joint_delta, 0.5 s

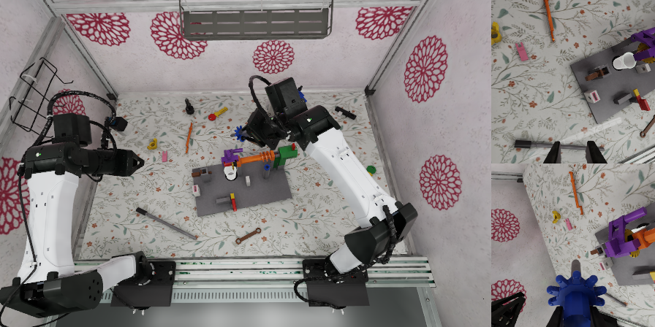R joints 29 97 102 -55 -23 65, 345 -30 306, 32 63 -70, -31 -63 -71, 17. L joints 9 75 82 -76 23 14, 275 277 271, 40 -34 -85, -24 -93 26, 21. Camera -42 -35 905, 44 1 -90, -1 -100 -2

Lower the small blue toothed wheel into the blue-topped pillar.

R505622671247620402483 L537502515432477555501
